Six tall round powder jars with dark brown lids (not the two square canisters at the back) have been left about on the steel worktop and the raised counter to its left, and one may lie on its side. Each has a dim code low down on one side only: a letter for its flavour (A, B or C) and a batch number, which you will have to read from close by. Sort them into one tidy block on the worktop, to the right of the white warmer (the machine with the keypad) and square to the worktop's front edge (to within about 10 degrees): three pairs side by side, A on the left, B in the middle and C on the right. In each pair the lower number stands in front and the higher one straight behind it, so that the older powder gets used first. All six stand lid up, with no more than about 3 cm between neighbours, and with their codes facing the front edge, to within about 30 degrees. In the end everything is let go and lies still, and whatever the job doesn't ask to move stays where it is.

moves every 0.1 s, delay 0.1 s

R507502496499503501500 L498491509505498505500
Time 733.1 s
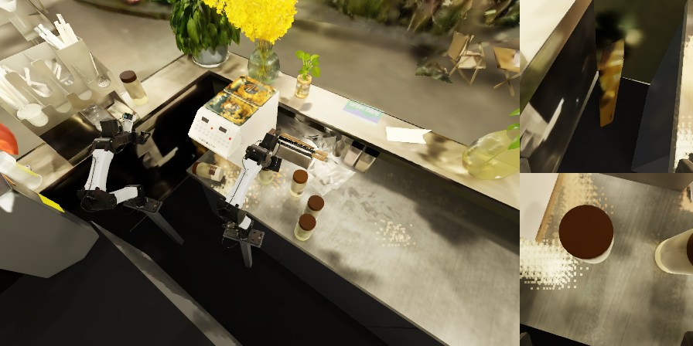C557 R508732412514588545596500471094 L341732465527553580595499469095

R513503492498506503500 L495483518510497510500
R530507484496514506500 L495464536519493517500
R542509477494519509500 L493446551527489523500
R554511469494524513500 L490433563532482524500
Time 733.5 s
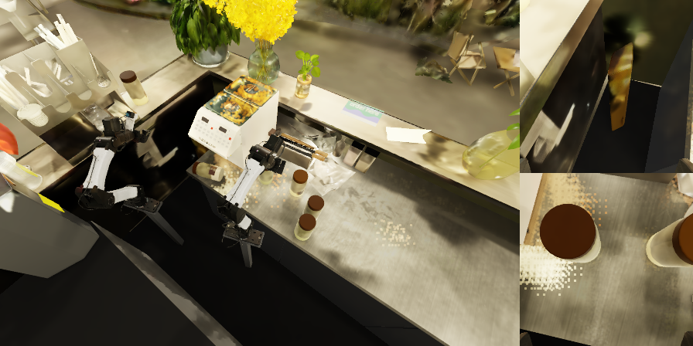C557 R518733408518590541590502457094 L342727471519549585595514471095

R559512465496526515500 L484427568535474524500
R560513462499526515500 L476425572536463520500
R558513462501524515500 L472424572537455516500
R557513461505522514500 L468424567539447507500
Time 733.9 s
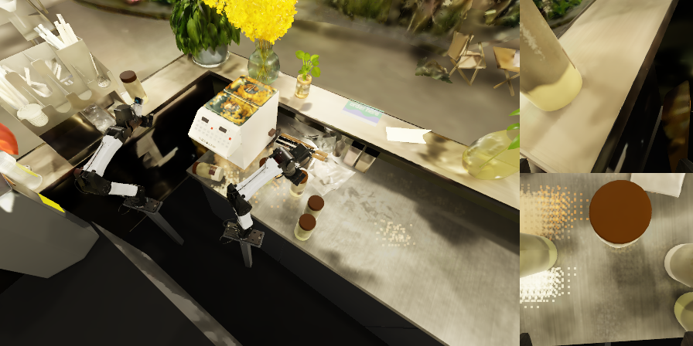C557 R541737395519593531569510429094 L341714495489526596592540500095

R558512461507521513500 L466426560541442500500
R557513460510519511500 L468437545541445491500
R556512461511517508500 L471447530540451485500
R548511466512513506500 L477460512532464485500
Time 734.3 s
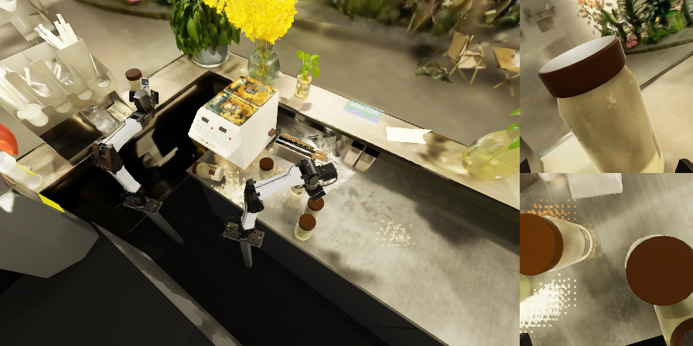C557 R564742379519593532546521414094 L336700519443495582577532556095

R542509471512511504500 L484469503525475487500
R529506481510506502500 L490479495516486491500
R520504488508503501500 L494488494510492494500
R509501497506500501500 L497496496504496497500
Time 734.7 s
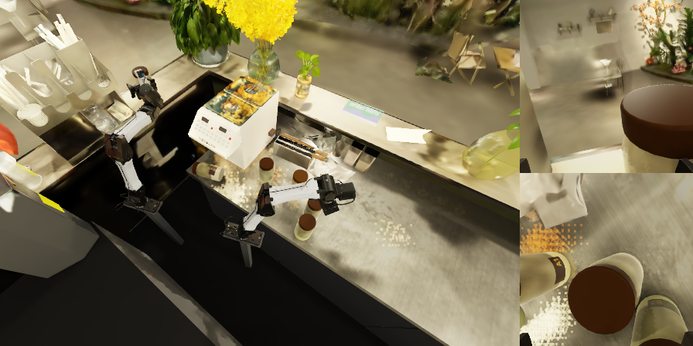C557 R576746369521591537534529410094 L332692519427486566566511575095

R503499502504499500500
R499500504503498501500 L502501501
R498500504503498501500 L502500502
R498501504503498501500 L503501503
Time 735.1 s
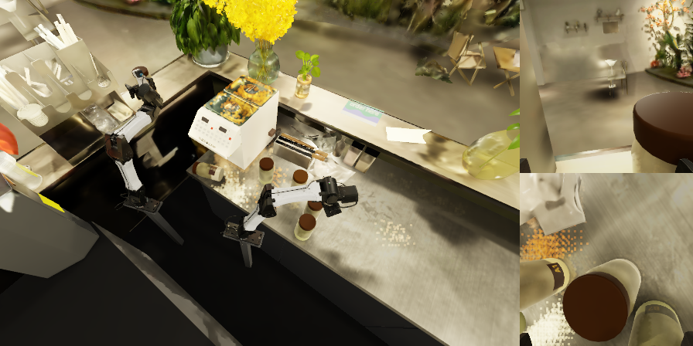C557 R578745368522590538533530410094 L331692519425486565564509576095

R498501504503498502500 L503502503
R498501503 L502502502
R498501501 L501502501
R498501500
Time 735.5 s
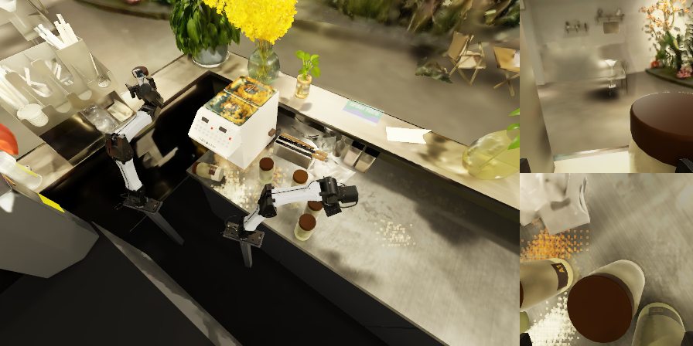C557 R578745370521589540535532412094 L331692519425486565564509576095

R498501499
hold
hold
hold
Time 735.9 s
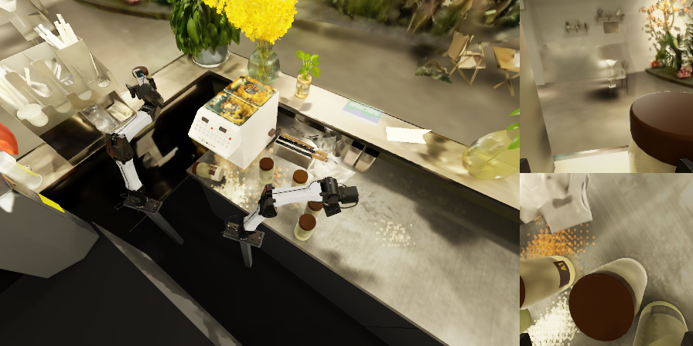C557 R577745370520589541535533412094 L331692519425486565564509576095

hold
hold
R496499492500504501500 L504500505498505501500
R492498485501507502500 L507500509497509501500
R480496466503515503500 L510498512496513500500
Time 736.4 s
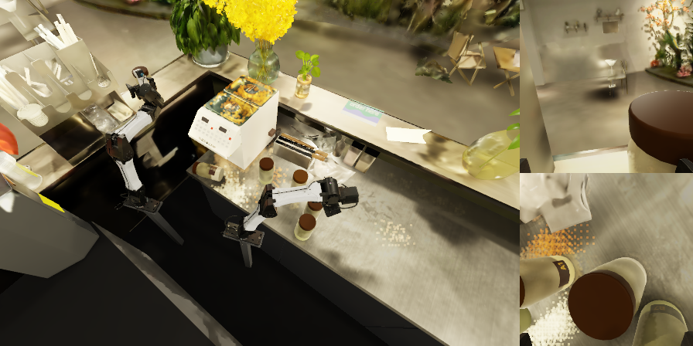C557 R577746368520589541533533411094 L332693520427487567566512575095

R468492451505522504500 L511494512497516498500
R461483445506526501500 L512491509497519495500
R463478447505527497500 L513490506497521493500
R471482464504520497500 L516489500495524489500
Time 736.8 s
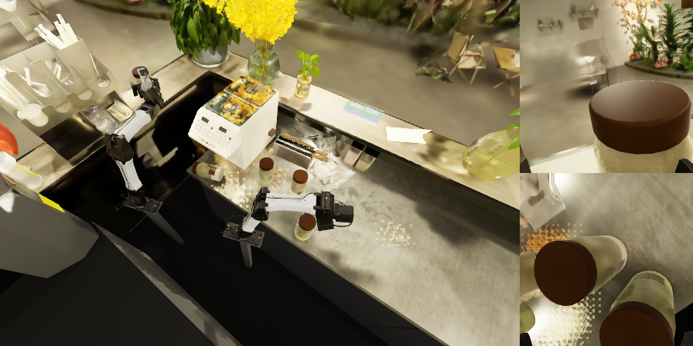C557 R567745349525589539508538408094 L338695525439492579577515562095

R479490477503515497500 L516487496495526486500
R490495491502508498500 L511485492496522486500
R494498500502504499500 L505485490498517487500
R498495503501502498500 L501490492499510490500
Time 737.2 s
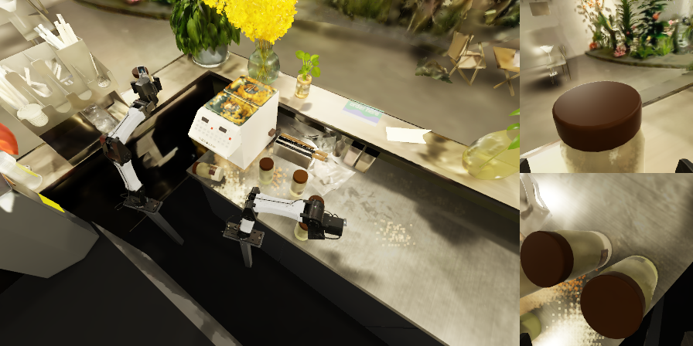C557 R562744342530588537497540408094 L343691525457502590590509542095

R498495503 L498494494500505493500
R497495502 L496494494501502496500
R497495502 L494491494502500497500
R497495502 L492489493503499497500
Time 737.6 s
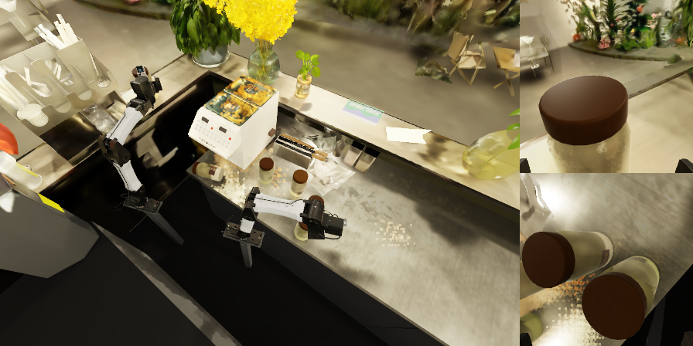C557 R562743343530588538497540409094 L344692525462506592592507537095

R498496502 L492488493503499497500
R499498501 L492488493503499497500
L494488494503499498500
L497491496
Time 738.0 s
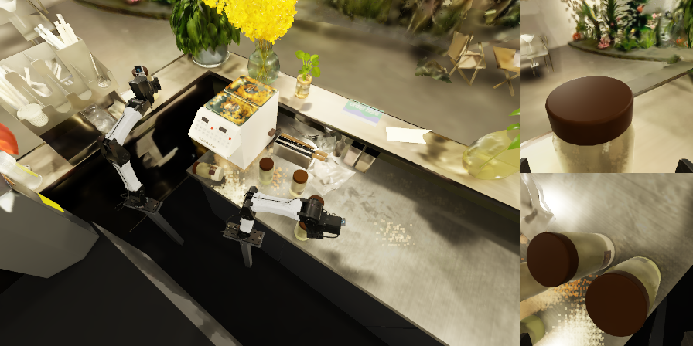C557 R561742343532587537496540409094 L342690524462505592592505538095

L499496499
hold
L500502502
L500502502
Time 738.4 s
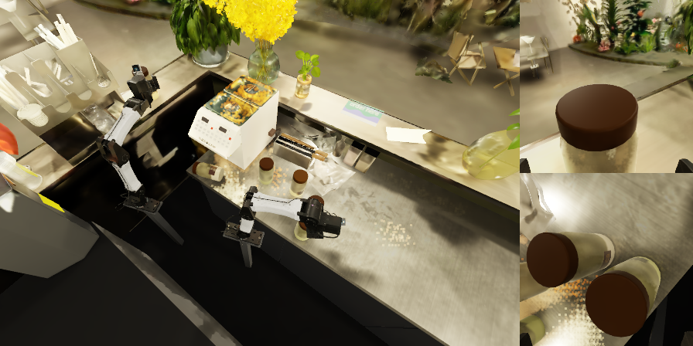C557 R561742343532587537496541409094 L342689523462504592592504538095

L500502502
L500502502
L501502501
L501502502
L501502501
L501502501
L501502501
R496500509503507505500 L495506515500498500500
R491500519507514510500 L490511528499496500500
R480499541512523518500 L482514543500494500500
R469496559516530523500 L478519551499493500500
R463493566516532525500 L481516543500494500500
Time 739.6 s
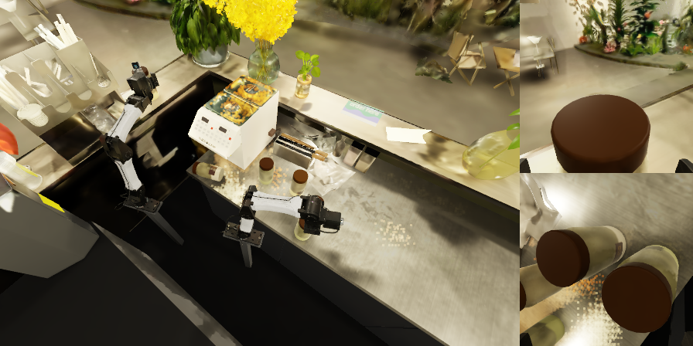C557 R558743354526587541478547415094 L337691533456504590590503544095

R461492564515533526500 L486509532501496500500
R470494547511526521500 L493504518
R478498533507519516500 L496500512502499500500
R488499515504513510500 L498502508
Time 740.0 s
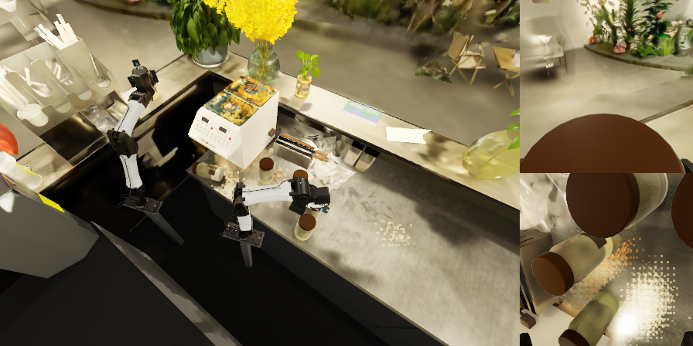C557 R547741373517587547451549428094 L333692541452502588588502548095

R494500505502508506500 L500505507
R497498501501505503500 L501507506499500500467
R498498500 L501507506499500500467
R498498500 L501506506499500500481
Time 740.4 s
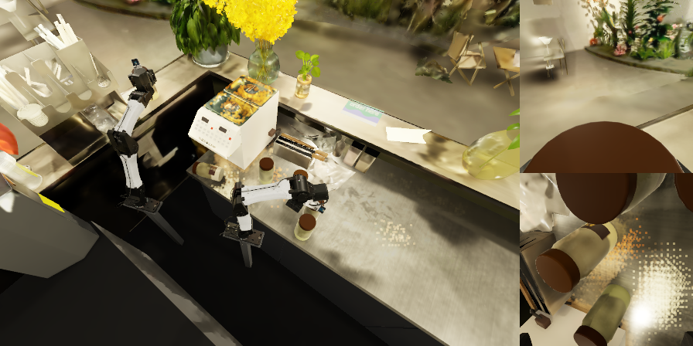C557 R546741374516587547443547433094 L332692541452502588588502548082

R498498500 L501506505499500500480
R498498500 L501506505499500500480
R498498500 L500506503
R499498500 L500506503
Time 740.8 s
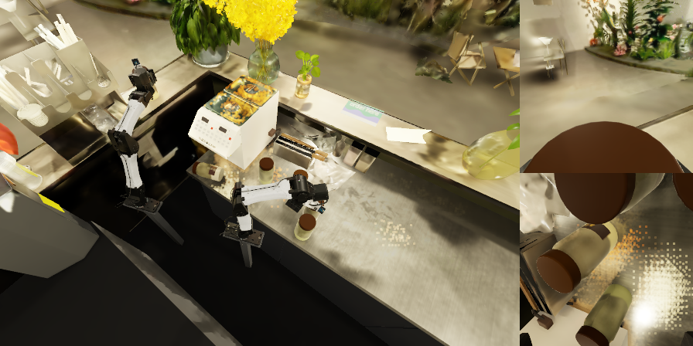C557 R546741374516587547442547433094 L332692542452502588588502548082

L499471489510500498490
L498435475520501495490
L510429459519505495490
L523423444517508496490
L536425423513513497490
L547425406510518497490
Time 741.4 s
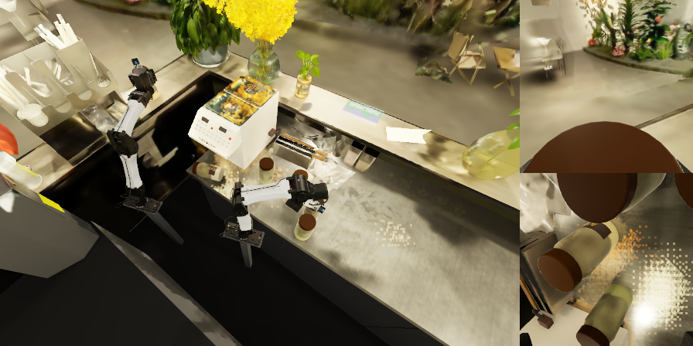C557 R546741374517586548443548433094 L337690537456502590590502544082

L549431396509522497490
L544441396508523497490
L540460401506525498490
L541475408504526498490
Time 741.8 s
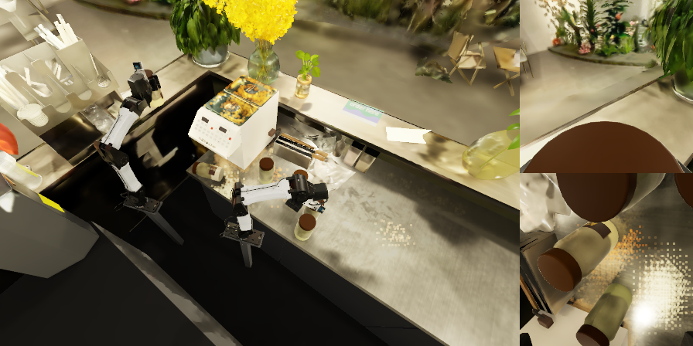C557 R546741374516586547443547433094 L355680509479504598598503521082

L544486413503529499490
L546490415503531498490
L545492415504533497490
L542492415505534495490
